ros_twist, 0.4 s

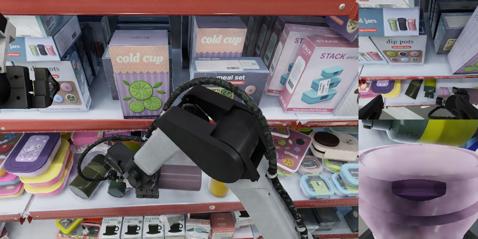R 313 66 137, 54 -8 -84, 84 -5 55, 81. L 269 271 514, 83 -1 -55, -1 -100 0, 93. Camera -86 3 757, 73 -3 -68, -3 -100 1

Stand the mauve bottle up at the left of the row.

right_twist: {linear: {x: 0.025, y: 0.035, z: 0.031}, angular: {x: 0.49, y: -0.42, z: -0.29}}
right_gripper: {position: 0.061}
left_twist: {linear: {x: 0.000, y: 0.000, z: 0.000}, angular: {x: 0.00, y: 0.00, z: 0.00}}
left_gripper: {position: 0.093}
